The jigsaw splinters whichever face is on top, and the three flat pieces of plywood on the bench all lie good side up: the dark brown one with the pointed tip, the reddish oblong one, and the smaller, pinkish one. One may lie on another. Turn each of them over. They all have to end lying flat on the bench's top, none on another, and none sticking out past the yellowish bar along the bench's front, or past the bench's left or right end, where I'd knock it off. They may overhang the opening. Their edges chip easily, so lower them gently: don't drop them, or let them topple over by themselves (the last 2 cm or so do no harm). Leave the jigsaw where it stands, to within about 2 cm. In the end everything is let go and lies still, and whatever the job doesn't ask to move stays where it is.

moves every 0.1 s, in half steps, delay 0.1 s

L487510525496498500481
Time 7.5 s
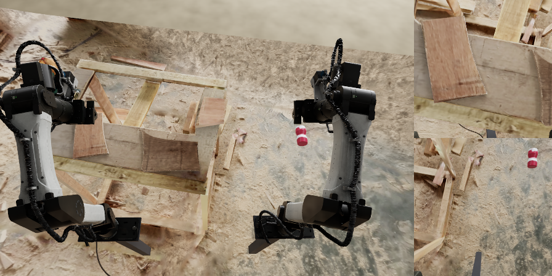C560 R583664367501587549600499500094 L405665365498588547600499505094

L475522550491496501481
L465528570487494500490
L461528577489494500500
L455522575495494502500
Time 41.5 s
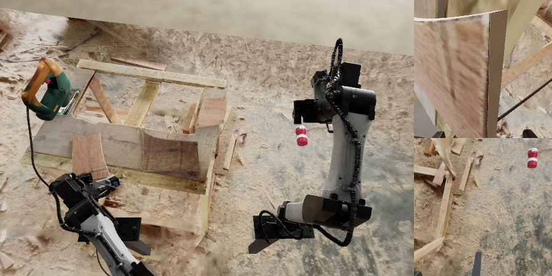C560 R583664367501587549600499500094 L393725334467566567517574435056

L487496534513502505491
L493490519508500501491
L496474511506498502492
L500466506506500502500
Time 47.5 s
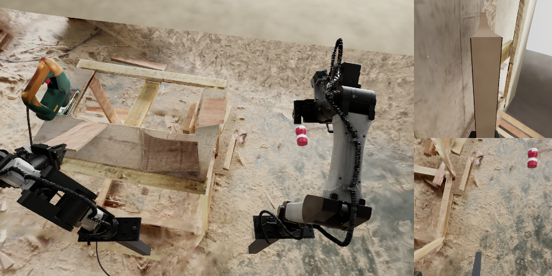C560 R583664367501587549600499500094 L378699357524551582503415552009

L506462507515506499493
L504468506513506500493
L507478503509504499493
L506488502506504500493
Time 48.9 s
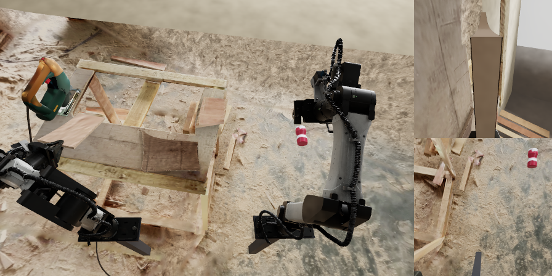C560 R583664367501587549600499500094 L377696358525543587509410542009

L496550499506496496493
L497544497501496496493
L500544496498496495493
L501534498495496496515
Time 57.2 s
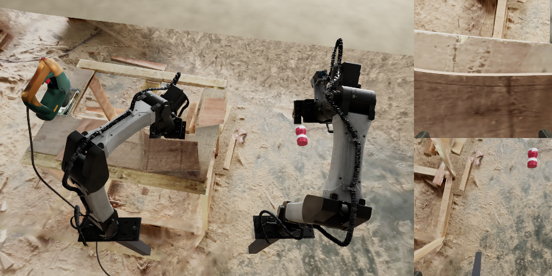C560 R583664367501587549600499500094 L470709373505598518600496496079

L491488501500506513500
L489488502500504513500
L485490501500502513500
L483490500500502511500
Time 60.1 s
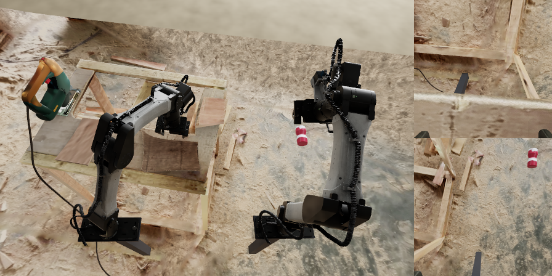C560 R583664367501587549600499500094 L470726383494600502599507491079

L506502477502498490500
L504500472500498489500
L500498466499498491500
L500498460496498492500
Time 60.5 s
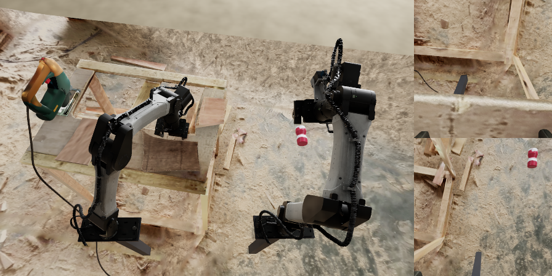C560 R583664367501587549600499500094 L469726382495600504599505491079

L500498455496498492500
L497500450494498493500
L495500438491498495500
L493500431489496496500
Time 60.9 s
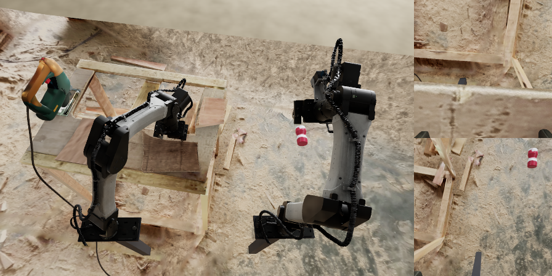C560 R583664367501587549600499500094 L469726380496600507600504491079

L490500424489496496500
L488502417489496496500
L487502414487496495500
L487504420487496495500
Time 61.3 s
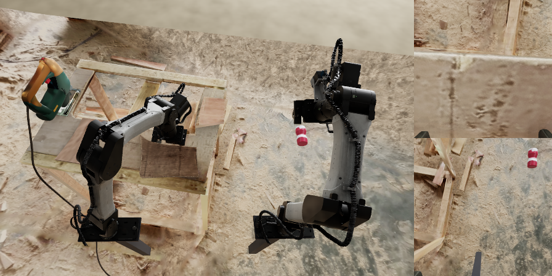C560 R583664367501587549600499500094 L468725374497600508599504491079

L488504429486496497500
L492506442486496497500
L492506442486496497500
L492506442486496497500
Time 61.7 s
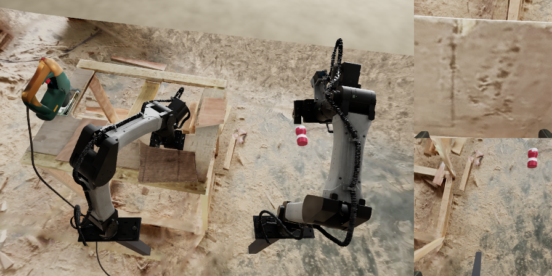C560 R583664367501587549600499500094 L467725370497600508599504491079

L489506436486496497500
L489508436484496496500
L488508436484496498500
L488510436484496498500
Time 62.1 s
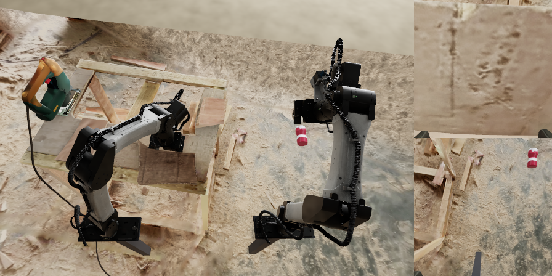C560 R583664367501587549600499500094 L466724367498599510600503491079

L488510440484496498500
L489510445481498499500
L490512447481500499500
L491512450481500499500
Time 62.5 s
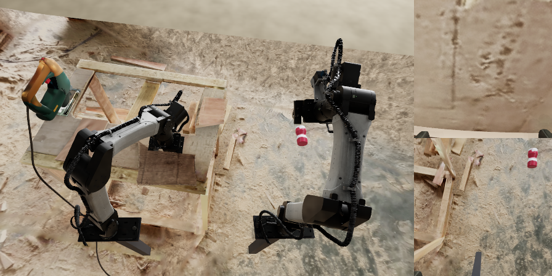C560 R583664367501587549600499500094 L466724366498599510600503493079

L491512450481500499500
L491510450481500499500
L490510452483500500500
L491512456482502502500
L492512465486502503500
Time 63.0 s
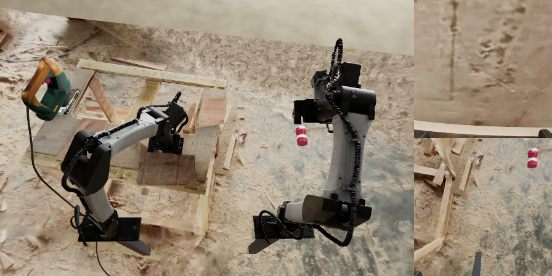C560 R583664367501587549600499500094 L466724363500600508600501493079

L490512475488500504500
L492512476489498502500
L492512476489498502500
L491512478489498502500
L491512478489498502500
L491512478489498502500
L491512478489498502500
L491512478489498502500
L491512478489498502500
L491512478489498502500
L491512478489498502500
L491512478489498502500
L492504488489498502500
L493496497489498502500
L493472502489498502500
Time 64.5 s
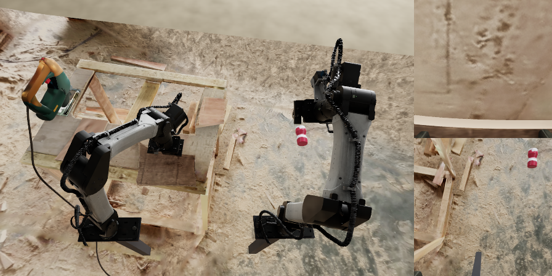C560 R583664367501587549600499500094 L466724362500600506600501491079

L496446516495496502500
L510442512509512503474
L518450504519528505474
L514460490527540508486
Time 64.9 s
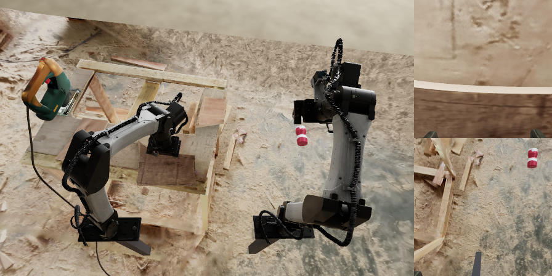C560 R583664367501587549600499500094 L465720357496600496599504489061

L514456486533546508500
L503454493538548508500
L501456498540548508500
L499462502541548509500
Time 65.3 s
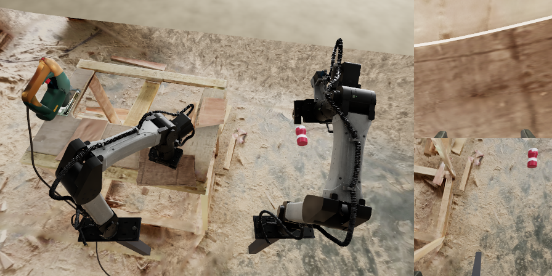C560 R583664367501587549600499500094 L467717346492600501593508465053

L501462503541548509500
L502462507542548507500
L505462510543546505500
L504462512543546505500
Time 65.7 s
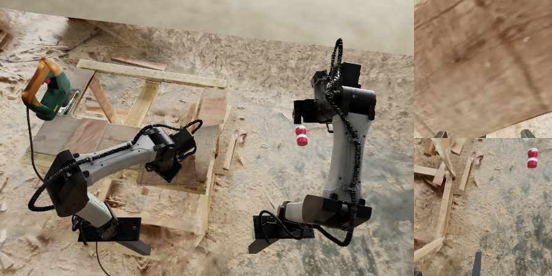C560 R583664367501587549600499500094 L465715338487598512580517442053

L506462513544546503500
L505462515544546501500
L505462515544546501500
L509462516545546500500
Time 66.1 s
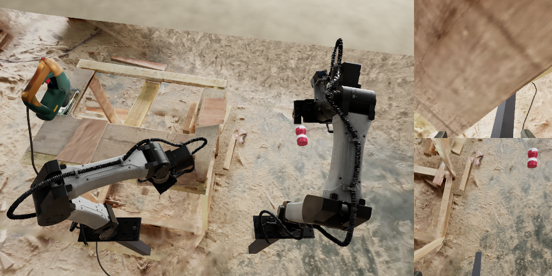C560 R583664367501587549600499500094 L463714331486596524561527425053

L511462517543546499500
L512464519544546497500
L514464520544546497500
L516464521544546495500
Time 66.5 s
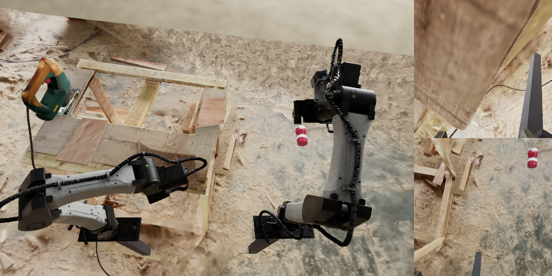C560 R583664367501587549600499500094 L459713325488593536537538415053

L518462520545544493500
L520464520546544491500
L524464522544542491500
L528464528539528487500
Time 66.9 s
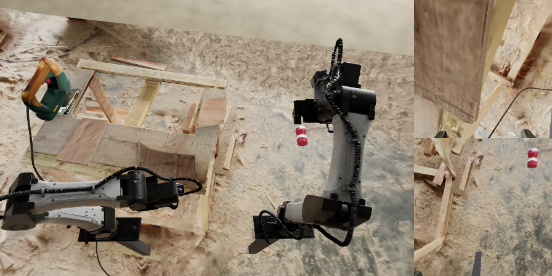C560 R583664367501587549600499500094 L455713322494588548511548413053

L532462529537524486500
L533462527536524483500
L531464524536526483500
L532464523537528482500
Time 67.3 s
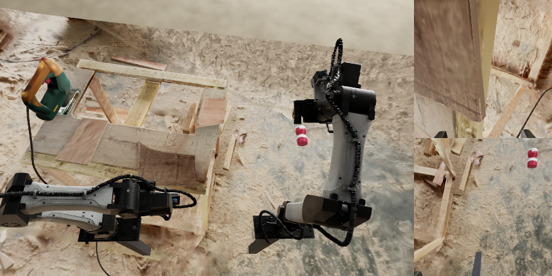C560 R583664367501587549600499500094 L453713320499583555493555417053

L533464521537530482500
L535464520535526481500
L540462524529514479500
L544460525524504475500
